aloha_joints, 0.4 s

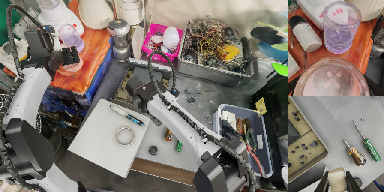R joints 39 114 100 -77 22 85, 333 -41 123, 23 -31 -92, -72 -69 5, 29. L joints 17 109 97 -22 1 -1, 536 391 235, 80 23 -56, 29 -96 3, 93. Camera 84 9 699, 50 4 -86, 9 -100 1
[0.302, 1.904, 1.696, -0.387, 0.020, -0.020, 1.00, 0.684, 1.995, 1.749, -1.343, 0.391, 1.483, 0.32]

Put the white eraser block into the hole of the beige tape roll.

[0.302, 1.904, 1.696, -0.387, 0.020, -0.020, 1.00, 0.820, 1.977, 1.800, -1.405, 0.347, 1.537, 0.00]
